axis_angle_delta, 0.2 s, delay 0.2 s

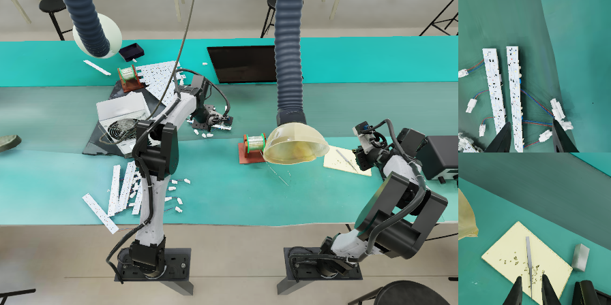R 347 -412 124, 74 9 -66, 35 -90 26, 17. L 517 107 63, 28 -24 -93, -92 23 -33, 38. Camera -146 25 842, 56 1 -83, 0 -100 -1

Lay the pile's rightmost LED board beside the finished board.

right position: 0.0 0.0 0.0; rotation: -0.57 0.78 0.26 0.1; gripper: 1.8
left position: -1.3 -0.5 3.0; rotation: -0.07 -0.98 0.17 3.3; gripper: 3.8
